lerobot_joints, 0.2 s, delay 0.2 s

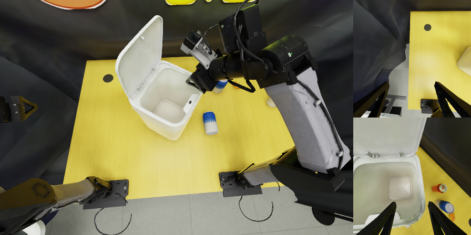R joints 29 97 121 -73 -11 -20, 346 -81 342, 45 48 -75, 78 -62 7, 63. L joints 40 89 111 -89 18 36, 272 474 311, 48 2 -87, 1 -100 -2, 92. Camera 58 7 717, 35 -5 -94, -7 -100 3
{"right_j1.pos": 28.9, "right_j2.pos": 97.4, "right_j3.pos": 120.8, "right_j4.pos": -72.9, "right_j5.pos": -10.9, "right_j6.pos": -20.4, "right_grip.pos": 69, "left_j1.pos": 39.7, "left_j2.pos": 88.6, "left_j3.pos": 111.5, "left_j4.pos": -88.5, "left_j5.pos": 17.8, "left_j6.pos": 35.6, "left_grip.pos": 100}

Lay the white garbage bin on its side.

{"right_j1.pos": 26.0, "right_j2.pos": 105.5, "right_j3.pos": 126.0, "right_j4.pos": -72.7, "right_j5.pos": -15.1, "right_j6.pos": -25.6, "right_grip.pos": 68, "left_j1.pos": 39.7, "left_j2.pos": 88.6, "left_j3.pos": 111.5, "left_j4.pos": -88.5, "left_j5.pos": 17.8, "left_j6.pos": 35.6, "left_grip.pos": 100}
